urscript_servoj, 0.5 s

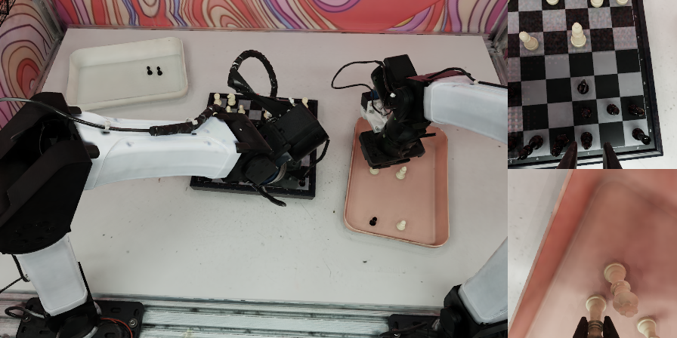R joints 17 99 62 -44 1 0, 318 -213 38, 16 4 -99, 27 -96 1, 12. L joints -58 103 69 -31 -22 -45, 276 -11 76, 52 -12 -85, -14 -99 5, 17. Camera -126 1 708, 53 4 -85, 5 -100 -1
servoj([0.2943, 1.7214, 1.0758, -0.7599, 0.0163, 0.0026]) # right
rq_move(221) # right
servoj([-1.0104, 1.8040, 1.2118, -0.5459, -0.3894, -0.7824]) # left
rq_move(206) # left

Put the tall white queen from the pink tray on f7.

servoj([0.3039, 1.5733, 1.1121, -0.8566, 0.0175, 0.0100]) # right
rq_move(240) # right
servoj([-0.8413, 1.6947, 1.1955, -0.5493, -0.3247, -0.6152]) # left
rq_move(207) # left
